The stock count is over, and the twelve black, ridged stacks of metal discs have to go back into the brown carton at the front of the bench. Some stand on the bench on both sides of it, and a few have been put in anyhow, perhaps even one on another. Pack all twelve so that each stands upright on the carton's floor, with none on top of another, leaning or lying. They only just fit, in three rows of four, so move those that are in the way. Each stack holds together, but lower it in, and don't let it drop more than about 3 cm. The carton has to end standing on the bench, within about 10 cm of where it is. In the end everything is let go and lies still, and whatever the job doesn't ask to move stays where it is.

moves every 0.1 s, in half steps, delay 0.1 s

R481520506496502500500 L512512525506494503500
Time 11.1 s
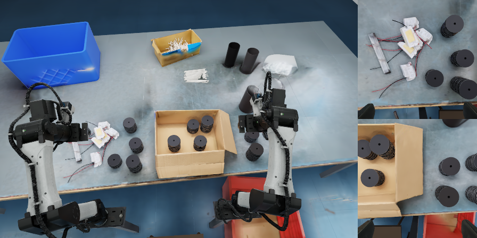C557 R572676355496590544600503504094 L395674344499588547600498507094

R463538512492504499500 L521526550514488503500
R462540514492504499500 L521526552516486504500
R464542517492508497500 L514520562520482506500
R466546523494512495500 L509512571524478506500
R455556526492512495500 L514520580524476506500
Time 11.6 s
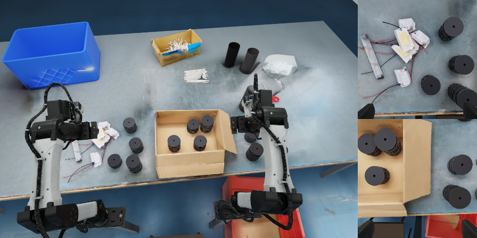C557 R565682356495592540600503506094 L400682351497588547599498510094

R451560525490512497500 L520530582522478506500
R453558528490512497500 L522538586520478506500
R451558525490512497500 L524542587520478506500
R450560523490510495500 L524542585520478506500
R450562519490508495500 L524540583522478506500
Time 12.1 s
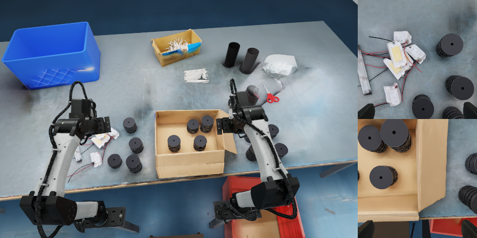C557 R553693360496595532600503505094 L407691363491585552598500517094

R450562519490508495500 L524538583522478506500
R452562518490508497500 L526542583519480508500
R452562518490506497500 L528542581519480508500
R452562516488506495500 L529546579517482508500
R454564514488504495500 L529540579520482506500
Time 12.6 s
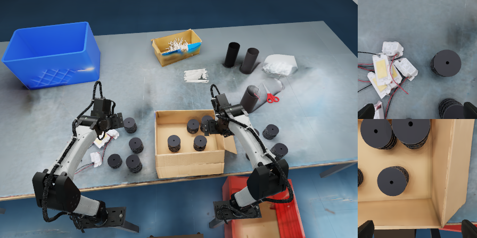C557 R541705363496597524600503505094 L415702376484582556597502524094

R454564514488504495500 L530534583520482506500
R459562512490504495500 L530528583522482506500
R463562509490502495500 L533532579520484506500
R465564505491502493500 L533526579520486506500
R472560503491502493500 L529522575520488504500
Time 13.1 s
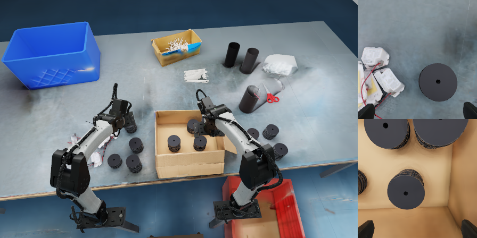C557 R531716365497598517600502506094 L422716387478580556595506530094

R480548500491502493500 L520510560518488504500
R490542499493502493500 L512510543516490504500
R496536496495502493500 L505508531514492505500
R499534494494502495500 L504510524512494505500
R501534492495502493500 L502518518508494505500
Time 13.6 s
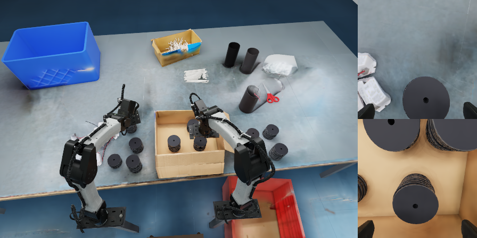C557 R527724366498599514600501507094 L426722394475577558594506533094

R501532492495502493500 L501524512504494504500
R501530492495502493500 L501526506502494504500
R501528492495502493500 L500528504501496506500
R503528490495502493500 L500526502501496506500
R503528490493502493500 L500528502499496506500
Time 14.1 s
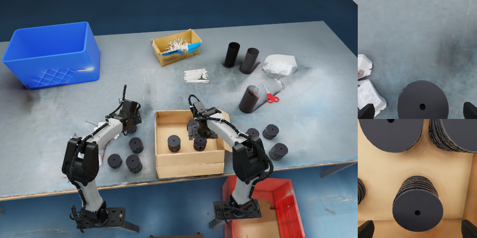C557 R526727367498599514600501507094 L426726395474577558594506533094

R503526488493500493500 L500526504499496506500
R505522490495500493500 L500520504501496506500
R505518490495500493500 L500514504502496504500
R505516488495500493500 L498508504504496504500
R505514488495500493500 L498508502504496504500
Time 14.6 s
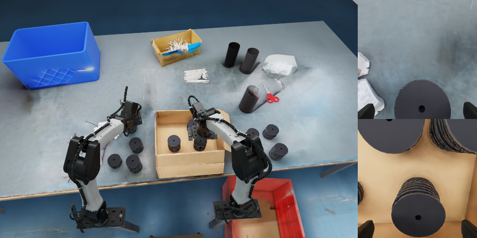C557 R526728367498599513600501507094 L426728395474578557594507533094

R505514488495500493500 L498508502504496504500
R507514489495502493500 L498508502502496504500
R507510491496502496500 L498506502502496504500
R507506495 L498506502
R504500496
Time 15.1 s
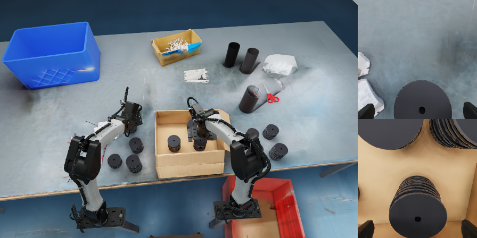C557 R526730366500599512600499507094 L426729395472577557594508534094

hold
hold
hold
hold
R495516506504500502500
R491536511510500505500
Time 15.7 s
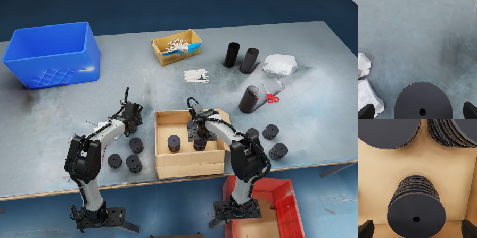C557 R527731365501599511600499506094 L426729395471576558593509535094

R493540507508500505500
R493532509508500505500
R491514513508500505495
R493506511506500503495
R495502510504500502492
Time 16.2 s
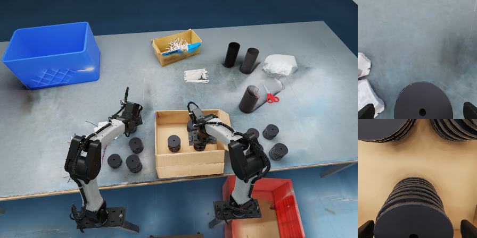C557 R527737364500599512600499506091 L426729395471576558593509535094

R495500508504498502495
R495500506
R495500506
R495498506
R495498506
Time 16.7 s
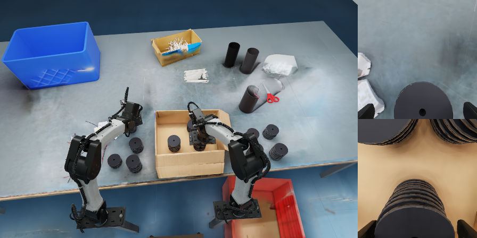C557 R527737365500599513600500506085 L426729395471576558593509535094

R498498504502498500495
R498498502500500500495
hold
hold
hold
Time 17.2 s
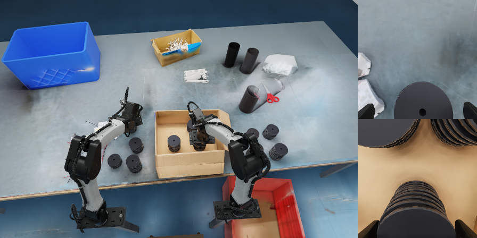C557 R526737365499599514600500506081 L426729395471576558593509535094

hold
R500500500500500500495
R500500500500500500495
hold
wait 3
R500500500500500500460
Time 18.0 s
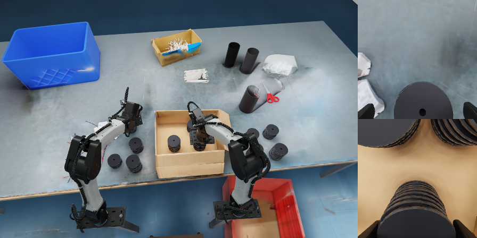C557 R526737365499599514600500506076 L426729395471576558593509535094

R500500500500500500460
R500500500500500500460
R500500502500500500460
R500500500500500500460
R500480504
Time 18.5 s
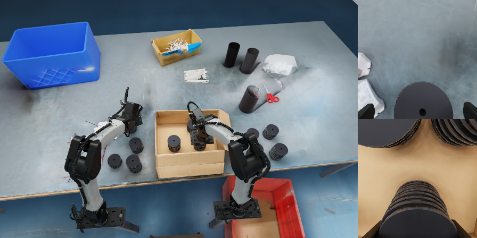C557 R526737365499599514600500506068 L426729395471576558593509535094

R497462508504500500490
R495440514506500503490
R494424516508500503490
R495408514502500500490
R497398508496500498490
R492384517
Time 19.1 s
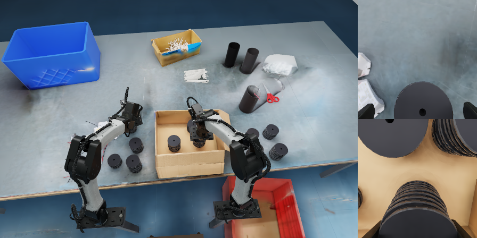C557 R525728368498599515600501506068 L426729395471576558593509535094

R490384523494500495490
R495434514490500495490
R502480498489500493490
R510512483487500493490
R507516489488500495490
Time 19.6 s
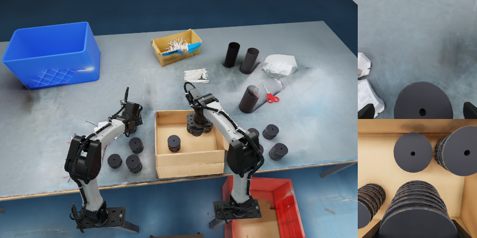C557 R521714375498599515600501506068 L426729395471576558593509535094

R502508498
R500506502
R500506504
R498504504500500500490
R500502504
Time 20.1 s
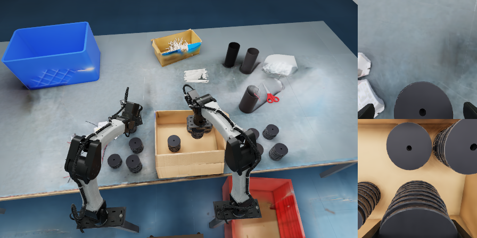C557 R522717374501599511600499506068 L426729395471576558593509535094

hold
R500496504
R500494504
R500494504
R500494504
R500494504
R500494504
R500494504
R500494502
R500494502
R500494502
R500494502
R500494502
R500494502
R500496502
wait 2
R498506500 L507512509513500495500
R498516500 L514524517525502492500
R500516500 L513530515527502493500
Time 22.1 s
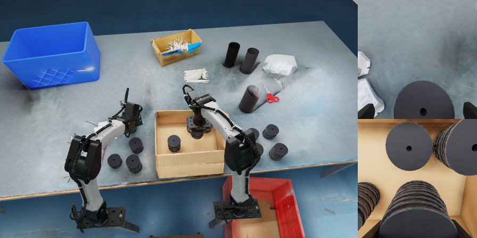C557 R521718374501599511600499506068 L426731394471576558593509535094

R500516498 L512518519529502491500
R503516494 L510496525525500492495
R505516492 L508484525519500494495
R505516492 L508476525517500496492
R505518492 L508480523513500495494
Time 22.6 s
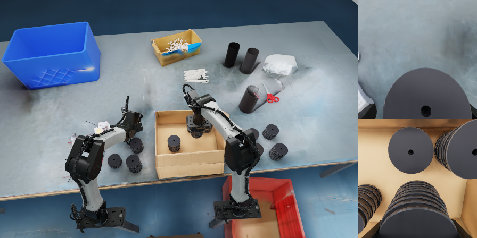C557 R521718375500599512600499506068 L426738392473574562594505535089

R503514492 L506482519512500497500
R502508496 L506482519510500497500
L506482519510500497500
L505484515508500497500
L505486513506500497495
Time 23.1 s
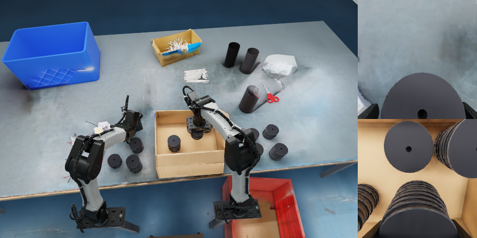C557 R521720374501599511600499506068 L427737394473572564594503535085

L503490508504500498495
L501492506
L502492504
L502494504
L502494504
